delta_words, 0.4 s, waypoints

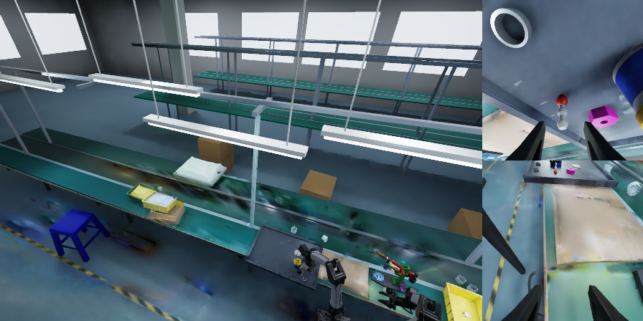R 990 1679 823, -70 49 51, 52 -14 85, 53. L 542 1688 1053, 23 96 19, -54 -4 84, 44. Camera 1754, 0 54 84, 100 0 0

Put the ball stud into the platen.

R open 1 L right 2 down 12 tipnear 2 cw 1 close 1
